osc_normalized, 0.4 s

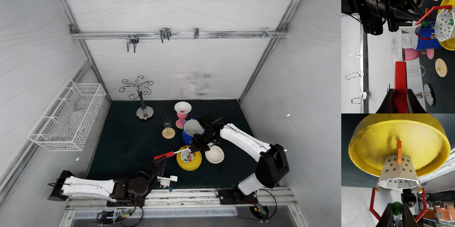R 208 -59 153, -21 58 -78, -94 -35 -1, 16. L 133 94 223, 82 -56 -7, -2 10 -100, 18. Camera -131 64 888, 64 -1 -77, -2 -100 0

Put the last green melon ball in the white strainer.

[-0.013, 0.034, -0.055, 0.000, 0.000, 0.000, 0.71, 0.000, 0.000, -0.002, 0.000, 0.000, 0.000, 1.00]
